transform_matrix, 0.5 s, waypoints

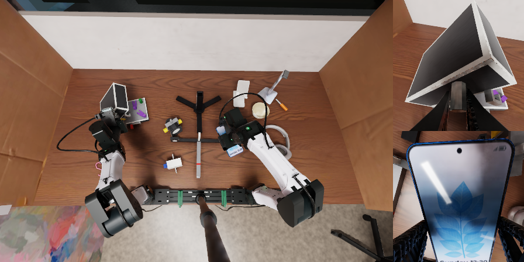R 258 -137 137, 20 4 -98, 42 -91 5, 76. L 357 404 158, 86 21 -46, 25 -97 2, 16. Camera 26 39 902, 33 -2 -94, 0 -100 2
right matrix: 0.886 0.418 0.198 0.258 0.420 -0.907 0.036 -0.137 0.195 0.052 -0.979 0.137; gripper: 0.076
left matrix: 0.439 0.248 0.863 0.357 0.127 -0.969 0.214 0.404 0.889 0.015 -0.457 0.158; gripper: 0.016

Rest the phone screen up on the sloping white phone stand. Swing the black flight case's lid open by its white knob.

right matrix: 0.859 0.104 0.501 0.418 0.117 -0.993 0.006 -0.198 0.498 0.054 -0.865 0.217; gripper: 0.034
left matrix: 0.320 0.211 0.924 0.337 0.595 -0.804 -0.022 0.484 0.738 0.557 -0.382 0.168; gripper: 0.011
